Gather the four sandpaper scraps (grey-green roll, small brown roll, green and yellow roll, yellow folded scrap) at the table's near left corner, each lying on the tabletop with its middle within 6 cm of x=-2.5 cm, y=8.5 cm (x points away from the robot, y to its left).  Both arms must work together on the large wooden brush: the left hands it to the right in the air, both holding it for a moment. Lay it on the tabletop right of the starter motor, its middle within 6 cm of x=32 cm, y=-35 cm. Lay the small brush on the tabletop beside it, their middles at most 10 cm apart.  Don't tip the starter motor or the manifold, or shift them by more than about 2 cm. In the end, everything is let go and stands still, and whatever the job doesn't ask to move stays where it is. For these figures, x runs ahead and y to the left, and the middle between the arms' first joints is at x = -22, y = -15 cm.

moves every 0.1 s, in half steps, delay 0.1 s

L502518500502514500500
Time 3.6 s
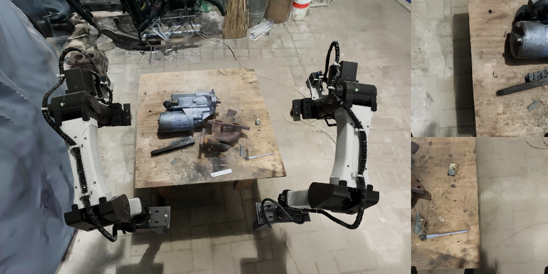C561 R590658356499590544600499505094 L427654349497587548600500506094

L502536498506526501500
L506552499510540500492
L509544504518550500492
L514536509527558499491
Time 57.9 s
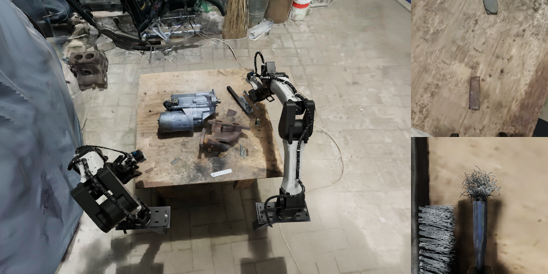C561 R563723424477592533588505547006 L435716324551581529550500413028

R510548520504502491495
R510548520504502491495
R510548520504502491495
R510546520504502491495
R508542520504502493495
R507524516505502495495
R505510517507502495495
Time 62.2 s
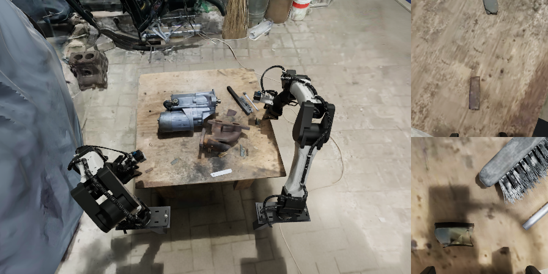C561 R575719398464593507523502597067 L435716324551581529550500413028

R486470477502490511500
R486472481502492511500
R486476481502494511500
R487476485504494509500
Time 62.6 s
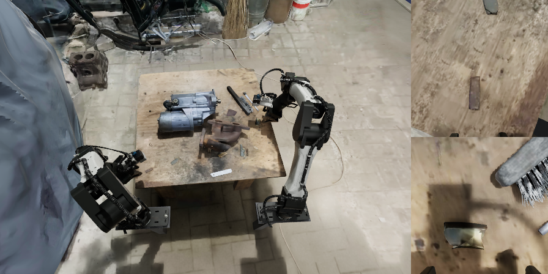C561 R574721396463593504520503598067 L435716324551581529550500413028

R488470489506496509500
R491464494506496509500
R491458496506496509500
R490456498506498509500
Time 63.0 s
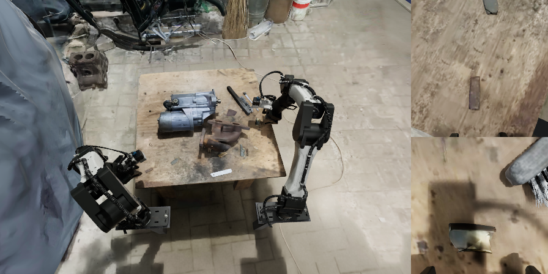C561 R574723395463593503519504598067 L435716324551581529550500413028

R490458498506498509500
R490456498506498509500
R490458498506498509500
R491458496506498509500
R490456498506498509500
R490456498506498509500
R490456498506498509500
R490456498506498509500
R491458496506498509500
R493460496507498508500
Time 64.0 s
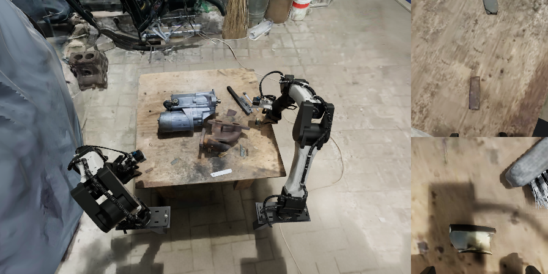C561 R573722395461592504518503598067 L435716324551581529550500413028

R495466495505498505500
R497476493
R498484491
R498484491
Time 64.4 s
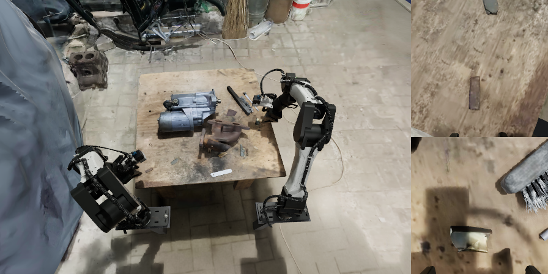C561 R573720396460592506518501598067 L435716324551581529550500413028

R498484491
R500484492
R500484492
R500484492
R498484491
R498484491
R498486491
R498486491
R498488491
R498488491
R494502489498504502500
R488516487498508502500
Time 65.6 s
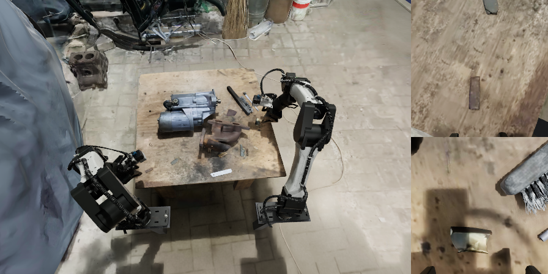C561 R573719396460591506517501598067 L435716324551581529550500413028

R486528487498510502500
R485534495500514502500
R481528504504512501500
R481522510506508501500
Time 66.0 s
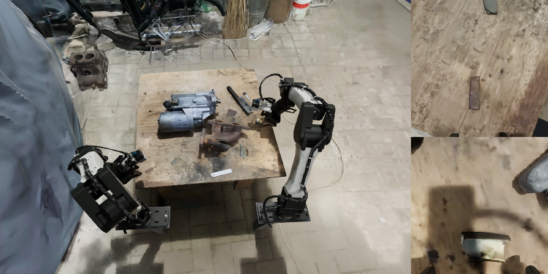C561 R571726392460591504521504598067 L435716324551581529550500413028

R485508515506506501500
R487506516506506501500
R488510510504506501500
R489510506
